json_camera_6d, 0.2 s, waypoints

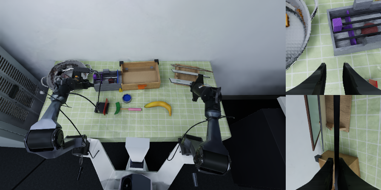R 277 -54 833, -6 -27 96, -14 95 27, 4. L -333 -70 881, 5 -11 99, 99 11 -4, 20. Camera 938, 2 -46 -89
{"right": {"position": [0.277, -0.054, 0.833], "rotation": [0.989, 0.118, 0.091, -0.138, 0.954, 0.265], "gripper": 0.004}, "left": {"position": [-0.333, -0.070, 0.881], "rotation": [0.107, -0.987, -0.116, 0.993, 0.112, -0.038], "gripper": 0.020}}

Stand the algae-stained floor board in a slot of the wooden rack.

{"right": {"position": [0.303, -0.078, 0.864], "rotation": [0.990, 0.113, 0.087, -0.132, 0.952, 0.274], "gripper": 0.000}, "left": {"position": [-0.333, -0.070, 0.880], "rotation": [0.106, -0.988, -0.115, 0.993, 0.111, -0.040], "gripper": 0.020}}
